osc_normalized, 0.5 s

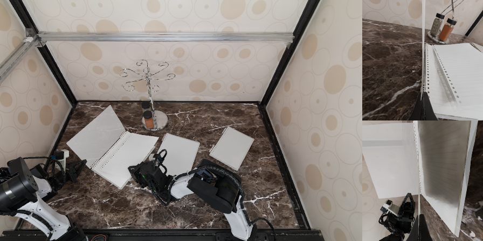R 275 144 76, 55 75 -37, -26 -27 -93, 1. L 315 367 58, 80 -55 -24, -48 -82 31, 2. Camera -124 -57 886, 64 -2 -77, -1 -100 1

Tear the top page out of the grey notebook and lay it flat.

[-0.033, -0.093, 0.011, 0.013, -0.011, 0.000, 1.00, 0.002, -0.001, -0.004, 0.003, -0.001, -0.004, 1.00]
